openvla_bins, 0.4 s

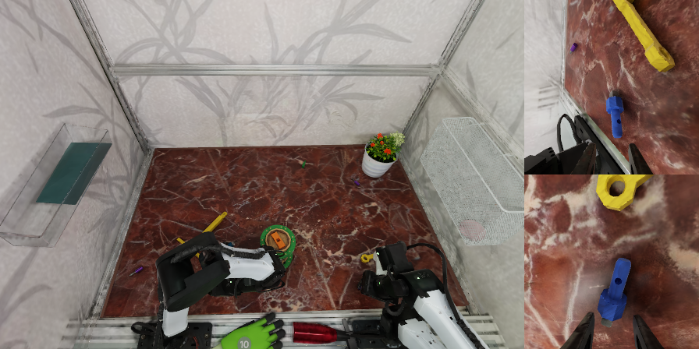R 321 351 825, -17 43 89, 94 34 1, 34. L -161 328 794, -79 31 54, 62 32 72, 29. Camera 885, 1 -63 -78

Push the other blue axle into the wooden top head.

129 122 119 115 108 78 93 128 128 128 128 128 128 79
